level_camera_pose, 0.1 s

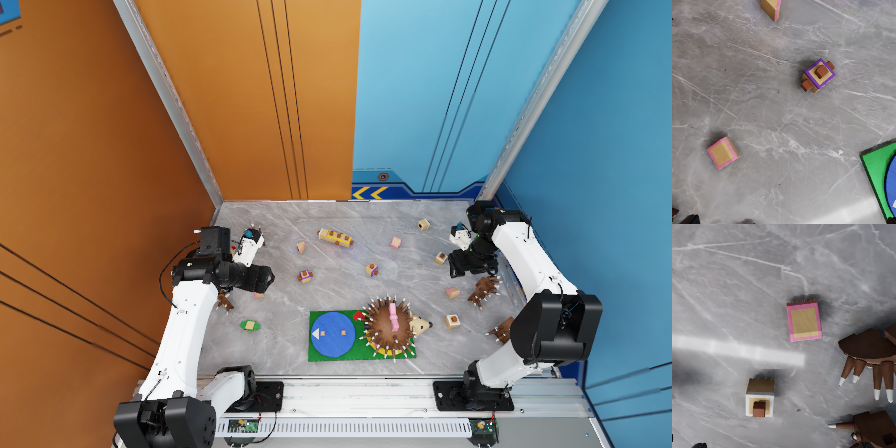R 373 716 414, 1 100 4, 98 -2 18, 66. L -219 672 384, 26 85 46, 94 -11 -33, 85. Camera 884, 0 76 65, 100 1 0
R593679354501600504598498518066 L445668346526585546594489467085

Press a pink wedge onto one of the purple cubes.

R596689357503600493597498524065 L447672349535579550588490454083
